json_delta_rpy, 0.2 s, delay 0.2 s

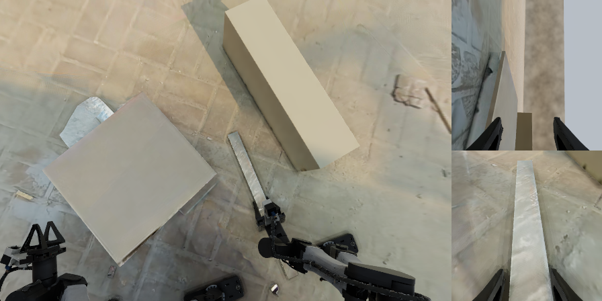R 244 -42 13, 87 4 -50, 4 -100 -1, 51. L 402 622 146, 99 -16 -1, 1 2 100, 54. Camera 348 99 890, 14 -9 -99, -32 -95 4

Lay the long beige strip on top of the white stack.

{"right": {"position": {"x": 0.4, "y": -0.5, "z": 0.7}, "rotation": {"roll": -0.1, "pitch": -0.3, "yaw": -0.2}, "grip": 0.28}, "left": {"position": {"x": 0.0, "y": 0.0, "z": -2.0}, "rotation": {"roll": -0.4, "pitch": 0.2, "yaw": 0.2}, "grip": 0.59}}
